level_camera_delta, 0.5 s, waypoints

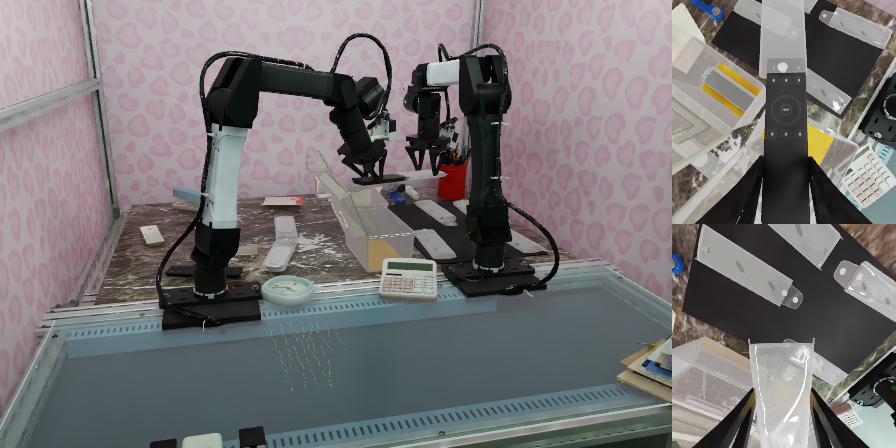R 242 348 1459, 2 100 1, 69 -1 -72, 53. L 86 325 1303, 35 87 34, 69 1 -73, 45. Camera 520, 0 32 95, 100 0 0

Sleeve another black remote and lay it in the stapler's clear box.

R500500500500500500459 L538507540500500501455
